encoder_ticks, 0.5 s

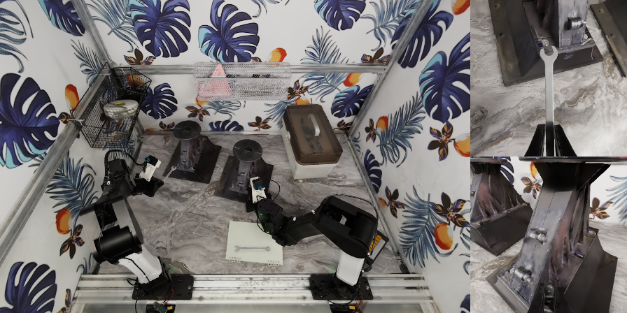R joints 55 107 36 57 34 7, 337 -2 111, 93 32 -20, 33 -94 0, 10. L joints 28 95 59 -29 39 44, 368 373 95, 57 -42 -71, -47 -87 14, 8. Camera -131 64 893, 63 0 -78, 0 -100 1
2670,3263,2462,2694,2434,2129,10,2362,3133,2714,1715,2493,2544,8

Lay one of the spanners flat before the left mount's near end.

2670,3293,2466,2719,2424,2122,0,2362,3133,2714,1715,2493,2544,0
